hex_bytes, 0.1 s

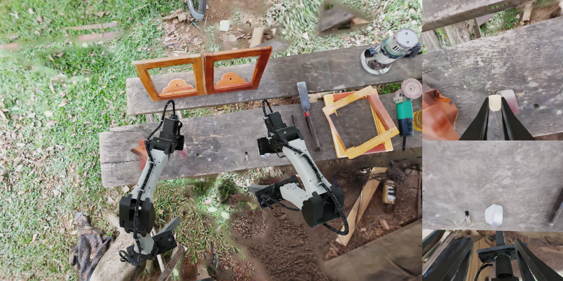R 250 984 153, 0 100 -1, 99 0 13, 68. L -164 1033 196, 3 96 28, 100 0 -10, 19. Camera 1093, 0 98 18, 100 0 0

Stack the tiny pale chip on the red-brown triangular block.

80080080080080080043E7946D67A482680077CDE7
